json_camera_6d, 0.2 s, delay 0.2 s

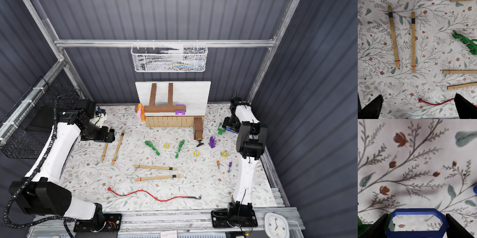R 328 71 1052, 9 54 84, 90 31 -29, 71. L -356 91 786, 2 38 93, 100 5 -5, 91. Camera 891, 0 -64 -77
{"right": {"position": [0.328, 0.071, 1.052], "rotation": [0.416, -0.786, 0.457, 0.905, 0.309, -0.293], "gripper": 0.071}, "left": {"position": [-0.356, 0.091, 0.786], "rotation": [0.066, -0.924, 0.376, 0.998, 0.053, -0.046], "gripper": 0.091}}

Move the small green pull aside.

{"right": {"position": [0.333, 0.069, 1.063], "rotation": [0.432, -0.795, 0.426, 0.897, 0.331, -0.293], "gripper": 0.030}, "left": {"position": [-0.356, 0.092, 0.786], "rotation": [0.066, -0.924, 0.377, 0.998, 0.053, -0.046], "gripper": 0.091}}
